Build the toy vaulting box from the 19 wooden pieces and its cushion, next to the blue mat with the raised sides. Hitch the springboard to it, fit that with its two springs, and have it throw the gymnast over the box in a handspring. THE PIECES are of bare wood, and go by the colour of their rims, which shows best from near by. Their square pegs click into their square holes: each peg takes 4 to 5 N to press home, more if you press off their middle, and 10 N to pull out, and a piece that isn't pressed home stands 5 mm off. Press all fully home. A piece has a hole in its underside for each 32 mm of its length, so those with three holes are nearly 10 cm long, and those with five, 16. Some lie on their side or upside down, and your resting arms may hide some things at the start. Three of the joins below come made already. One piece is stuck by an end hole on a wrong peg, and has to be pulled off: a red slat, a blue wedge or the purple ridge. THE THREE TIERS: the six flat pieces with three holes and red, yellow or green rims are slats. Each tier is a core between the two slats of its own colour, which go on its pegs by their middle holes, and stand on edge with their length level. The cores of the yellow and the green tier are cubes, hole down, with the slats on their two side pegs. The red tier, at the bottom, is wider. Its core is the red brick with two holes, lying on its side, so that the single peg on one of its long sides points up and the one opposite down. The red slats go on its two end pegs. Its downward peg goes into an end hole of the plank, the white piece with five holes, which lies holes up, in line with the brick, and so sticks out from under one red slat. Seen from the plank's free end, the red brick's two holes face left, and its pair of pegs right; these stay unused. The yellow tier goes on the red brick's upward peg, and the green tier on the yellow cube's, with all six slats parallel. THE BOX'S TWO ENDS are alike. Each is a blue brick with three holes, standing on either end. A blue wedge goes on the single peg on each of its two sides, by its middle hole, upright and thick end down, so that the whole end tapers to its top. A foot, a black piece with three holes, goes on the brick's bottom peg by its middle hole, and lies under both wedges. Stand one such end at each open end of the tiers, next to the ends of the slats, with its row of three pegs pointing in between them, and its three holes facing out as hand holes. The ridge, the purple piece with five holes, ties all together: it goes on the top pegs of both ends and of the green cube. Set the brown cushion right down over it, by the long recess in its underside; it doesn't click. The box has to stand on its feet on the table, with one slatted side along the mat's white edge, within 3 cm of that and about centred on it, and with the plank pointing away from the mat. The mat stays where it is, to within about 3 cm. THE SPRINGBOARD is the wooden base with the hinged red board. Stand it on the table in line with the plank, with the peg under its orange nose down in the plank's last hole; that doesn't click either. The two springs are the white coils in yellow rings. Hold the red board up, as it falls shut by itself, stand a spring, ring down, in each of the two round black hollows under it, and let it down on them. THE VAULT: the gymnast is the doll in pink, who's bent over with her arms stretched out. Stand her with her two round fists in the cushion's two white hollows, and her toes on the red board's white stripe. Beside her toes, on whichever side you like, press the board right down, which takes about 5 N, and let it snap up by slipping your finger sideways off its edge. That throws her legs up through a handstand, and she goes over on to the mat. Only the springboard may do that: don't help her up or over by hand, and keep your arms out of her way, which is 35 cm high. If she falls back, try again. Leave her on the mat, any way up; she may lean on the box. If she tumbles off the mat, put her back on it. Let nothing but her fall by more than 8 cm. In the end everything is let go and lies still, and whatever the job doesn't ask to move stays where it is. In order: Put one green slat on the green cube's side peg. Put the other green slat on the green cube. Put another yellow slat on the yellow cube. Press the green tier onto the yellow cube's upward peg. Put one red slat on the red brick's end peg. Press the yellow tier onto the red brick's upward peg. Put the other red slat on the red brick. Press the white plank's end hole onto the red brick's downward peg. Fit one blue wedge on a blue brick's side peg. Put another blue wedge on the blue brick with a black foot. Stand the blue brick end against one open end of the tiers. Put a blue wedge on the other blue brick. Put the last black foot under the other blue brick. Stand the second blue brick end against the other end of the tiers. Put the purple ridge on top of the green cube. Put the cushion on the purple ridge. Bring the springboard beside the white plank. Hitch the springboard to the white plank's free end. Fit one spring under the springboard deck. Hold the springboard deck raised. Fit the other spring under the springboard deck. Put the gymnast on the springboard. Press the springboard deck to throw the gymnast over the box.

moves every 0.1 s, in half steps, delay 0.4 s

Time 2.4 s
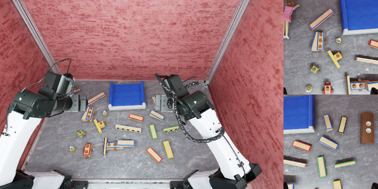C549 R529639359500578563600502498095 L426636358504581558600497498096

R505486484 L496502498
R509492487498504496500
R509496491498504496500
R509494493
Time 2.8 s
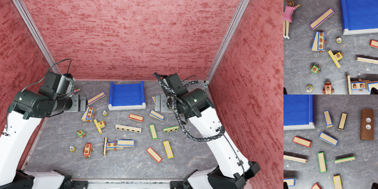C549 R528637357500579561600502498095 L426637358503581558600498498096

R510494495
R508492495
R508492495
R508492495
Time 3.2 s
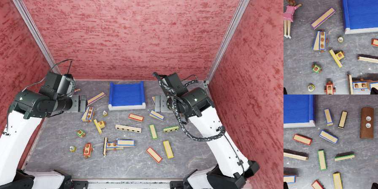C549 R528637356500580560600501499095 L426637357502582558600499498096

R508492495
R508492495
R508492495
R508492497
R506494497
R504498498
hold
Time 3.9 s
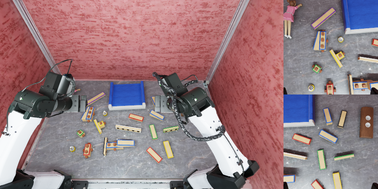C549 R529637356501580560600500498095 L425637357502581558600499498096

hold
hold
R496510502498500498462 L496508502498496498461
R493522507494498499462 L494518504494492497461
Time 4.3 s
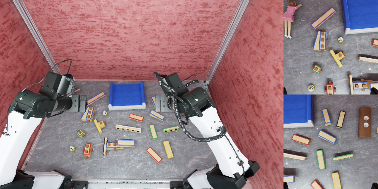C549 R529636356502580560600500497095 L425637357502581558600499498096

R485548511486496497480 L491538507489486493480
R479574516480492496500 L487558509483480489500
R471594519473490494500 L483572511479472488500
R466598521472486498500 L485574513481470484500
R466590521474486500500 L489570513482470481500
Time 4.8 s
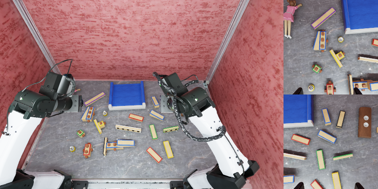C549 R529637356503581559600499497058 L425638358501582557600499499058

R469590517474486502500 L489570511482470481500
R471592515474486502500 L489568511482470481500
R473592510474486502500 L491568509482470481500
R473596510472486504500 L489570507482468481500
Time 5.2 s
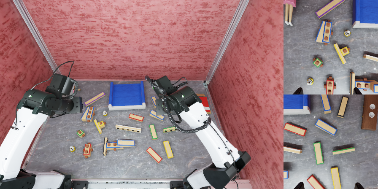C549 R525652358505588546600494501058 L421649358496588547599498513058

R473598508472486504500 L488570505482468481500
R474596506472488504500 L488568503482468481500
R474598504470488505500 L488570501482466481500
R474598504470488505500 L488572499483466483500
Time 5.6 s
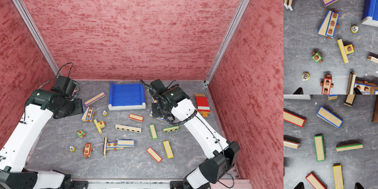C549 R522665359505594535600492506058 L419658360494592539596494527058

R478596502470488507500 L488570499483466483500
R480600498470490507500 L488570497481466484500
R481600494470490507500 L486570497481466484500
R483598491472490506500 L488570495481466484500
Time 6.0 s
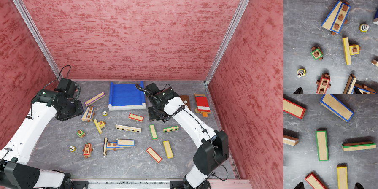C549 R519679361505597522599493511058 L416667360494595530590492542058

R487594489476492506500 L485580493479462484500
R491588489478494506500 L483590491474456482500
R495568488485494507500 L481596488474454482500
R497550490489496507500 L485590485477458484500
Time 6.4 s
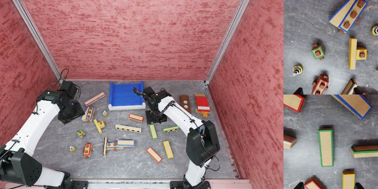C549 R516693362504599510599494514058 L413676361495598521583493556058

R501536488491496507500 L491578485481464486500
R501526488490496505500 L497552486487474487500
R503522486488496503500 L499546484487478489500
R505520484488496503500 L498542480489482491500
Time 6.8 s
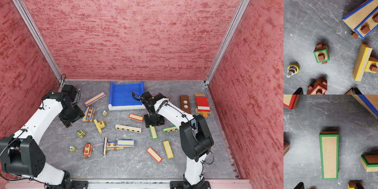C549 R516703362504600505599496516058 L409689361496600509570496571058

R504518482488498503500 L498546478487482491500
R504516482488498503500 L500544476485484491500
R504516482488498503500 L500538478487486491500
R504516482488498503500 L500532478487488493500
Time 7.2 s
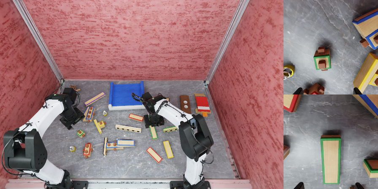C549 R515704363503600505599496517058 L408695362498600507563496578058

R504516482488498503500 L502532476487488493500
R506516481488498503500 L502534474487490493500
R507516483490498501500 L502536472487490493500
R505514486492498501500 L502530472487492493500
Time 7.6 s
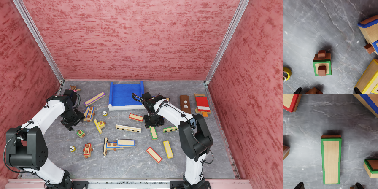C549 R515704363502600505599497517058 L408699362499600506560496580058

R503510490494498501500 L502522476490492495500
R503508490 L502518476490492495500
R503508492 L502518474490492495500
R503508492 L504518472488494495500
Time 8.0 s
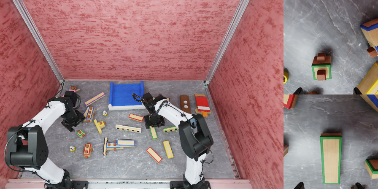C549 R515705362501600503599498517058 L407702362500600505558496581058

R503508492 L504518472488494495500
R503508492 L502516472488494495500
R503508492 L502516472488494495500
R501506492 L504516472488494495500
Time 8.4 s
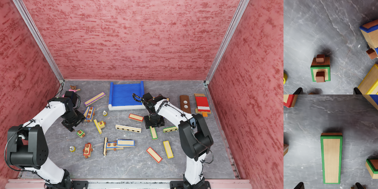C549 R515705362501600503599498517058 L408702362500600505558496581058

R501504494 L504516472488494495500
L502516472488494495500
L502516472488494495500
L504516472488494495500
L504516472488494495500
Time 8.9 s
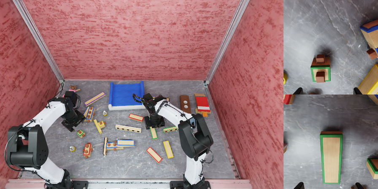C549 R516706361501600501598499517058 L408702362500600505558496581058

L504516472488494495500
L502516472488494495500
L504516472488494495500
L502516474490494495500
L502514476490494495500
L502512478490496495500
L502510480492496495500
L500510480492496495500
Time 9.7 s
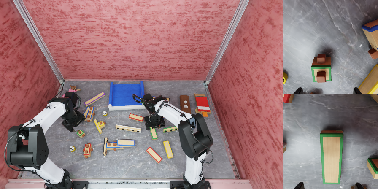C549 R516706361501600501598499517058 L408702362500600505558496582058

L500510480492496497500
L500510480492496497500
L502510480492496497500
L502510480492496497500
L502510480492496497500
L502510480492496497500
L502510480492496497500
L500508482492496497500
L501504488494498497500
L499502492
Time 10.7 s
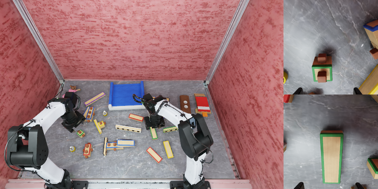C549 R516706361501600501598499517058 L408703361501600504557497582058

L499502494
L499502494
L499502494
R502506502 L499510494
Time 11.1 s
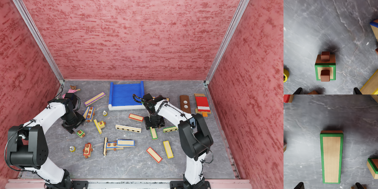C549 R516706361501600501598499517058 L408704359502600502556498583058

R502514502 L501518492
R504520502498500498500 L501524490
R500522504 L501526494496500498500
R497528508 L500528502
R497534508 L501532506
R497538508 L500534504
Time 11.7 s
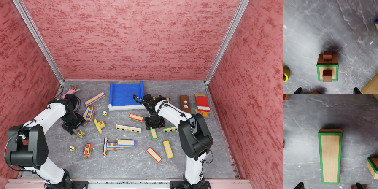C549 R517707360502600499598498517058 L408706358502600500556499583058

R495536510 L500532504
R495530512 L501526508
R493522515 L501520510
R493520515 L501518508
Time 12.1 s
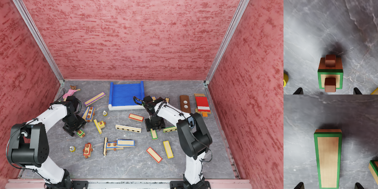C549 R517711359503600498598498517058 L408710357502600498556501583058

R495522512 L501518506
R497524510 L500520504
R497522508 L500516504
R495518508 L500514504
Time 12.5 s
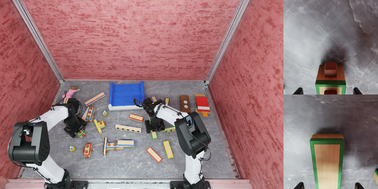C549 R517714359502600498598498517058 L408714357502600498556500583058

R495512510 L500508504
R497508508 L500506504
R497506508 L500504502
R497506506 L500504502
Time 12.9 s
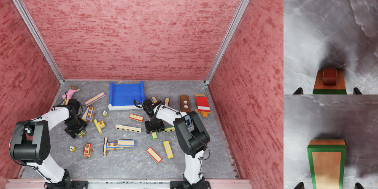C549 R517717359502600498598498517058 L408716357502600498556500583058

R497506506
R497506506
R497506506
R497506506
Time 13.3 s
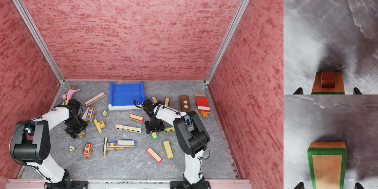C549 R517717360502600499598498517058 L408716358502600499556499583058

R497506506
R498504504
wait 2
R500500502502500500460 L500500498500500500460
R500500502502500500460 L500500498500500500460
R500500500502500500461 L500500498500500500461
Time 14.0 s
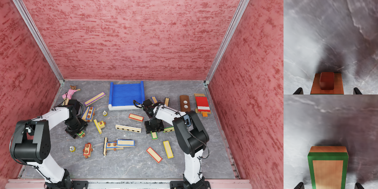C549 R516718360502600499598498517058 L408717358503600499556499583058

R500498500500500500470 L500500500500500502470
R500498500500500500470 L500500500500500502470
R500498500500500500470 L500500500500500500470
hold
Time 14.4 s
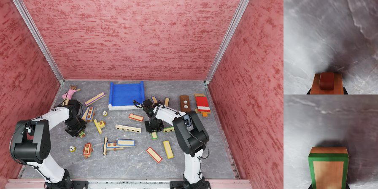C549 R516718360502600500598498517030 L408717358503600499556499583031

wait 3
R500484500 L500486500
R500470500 L500474500
R496442502504500500490 L504448502
R492414505506502501490 L508422505502498498490
R472392500519508512490 L539404515509494485490
R455380492532512521490 L569398514512488475490
R444396481536518527490 L591418508509484465490
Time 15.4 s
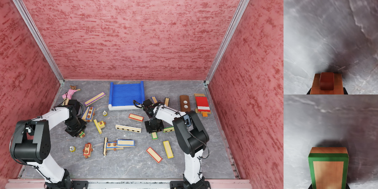C549 R517718360502600498598498517030 L408716357503600497556501583031

R441424473537520529490 L603438505507484459490
R454460484526518526490 L583458503505486465490
R453472492527520530490 L585462503503486464490
R444468499531522535490 L591458506505484461490
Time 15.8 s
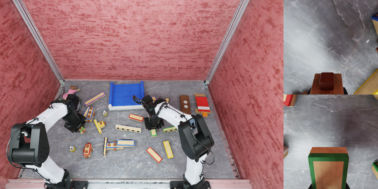C549 R512703359496599509599503515030 L415704360511599502552493585031

R446462501531518535490 L581460509507488465490
R436452503532516541490 L587456509507488461490
R432448508532518547490 L591456506503488460490
R442456507528516542490 L579460503503490464490
